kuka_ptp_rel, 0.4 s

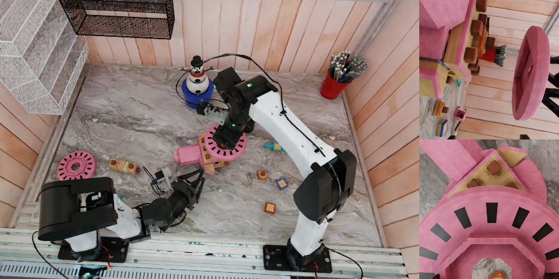R joints 35 106 104 -78 -4 -30, 310 -77 183, 10 17 -98, 90 -43 2, 69. L joints -72 100 15 80 -37 -102, 205 -3 115, 82 -57 -8, 16 8 98, 43. Camera -91 -30 853, 50 1 -86, 4 -100 2

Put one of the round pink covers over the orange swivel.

R: PTP_REL {A1 0.12, A2 5.06, A3 1.66, A4 1.57, A5 -3.05, A6 -23.02}
R: GRIP(56.7)
L: PTP_REL {A1 0.00, A2 0.00, A3 0.00, A4 0.00, A5 -0.01, A6 -0.06}
L: GRIP(42.8)
